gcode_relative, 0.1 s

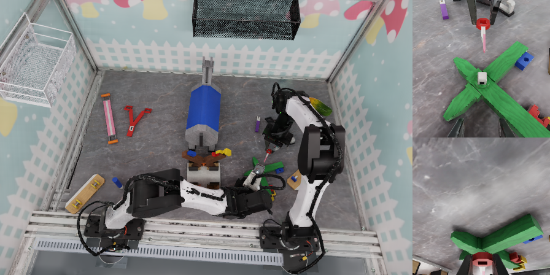R 315 -246 68, -26 13 -96, -45 -89 0, 19. L 190 -182 47, 74 -37 -55, -45 -89 0, 31. Camera -145 -12 944, 49 2 -87, 6 -100 1

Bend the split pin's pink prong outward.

T1 G91 G1 X0.0 Y0.0 Z0.0 A0.0 B0.0 C0.0 S0.0
T2 G91 G1 X0.3 Y-0.3 Z-0.7 A0.0 B0.0 C0.0 S30.3
